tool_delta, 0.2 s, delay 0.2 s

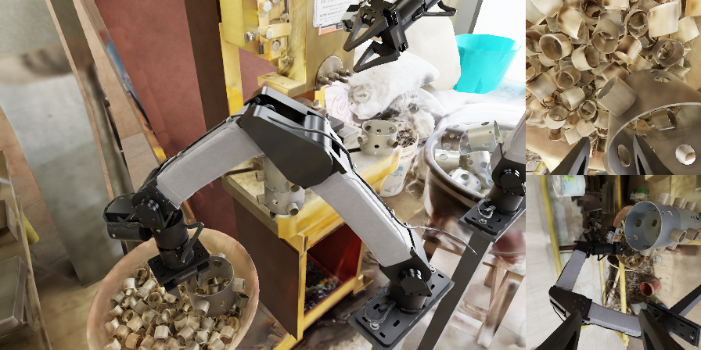R 167 198 642, -77 57 -28, 49 82 31, 55. L -179 570 401, 1 100 -1, 82 0 57, 43. Camera 568, -3 59 80, 100 5 0

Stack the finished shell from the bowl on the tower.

R492496482498504514501 L497498510500501499501
